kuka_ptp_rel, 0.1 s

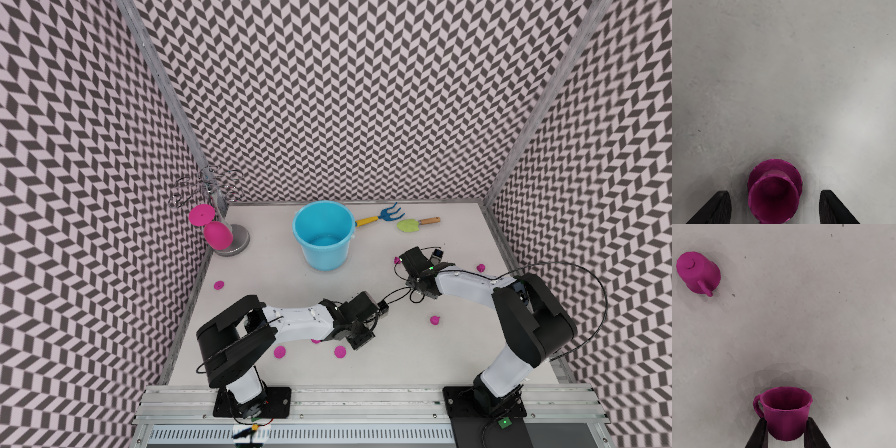R joints 27 98 52 -25 26 54, 337 -215 40, 44 -26 -86, -51 -86 0, 22. L joints -58 95 47 -16 0 2, 184 1 32, 21 -37 -91, -87 -49 0, 51. Camera -102 65 887, 64 2 -77, 0 -100 -2

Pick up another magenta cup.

R: PTP_REL {A1 0.02, A2 -0.04, A3 0.05, A4 -0.15, A5 0.01, A6 0.02}
R: GRIP(15.2)
L: GRIP(51.4)
